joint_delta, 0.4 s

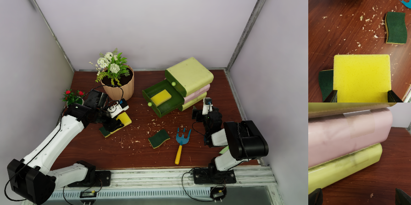R joints 3 88 11 61 3 -2, 356 -296 93, 94 0 -34, 1 -100 4, 89. L joints -23 65 58 -55 17 29, 228 155 190, 27 -44 -86, -84 -55 1, 53. Camera -157 -12 920, 56 -1 -83, -2 -100 -1

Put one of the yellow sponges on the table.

L594380362495569609490
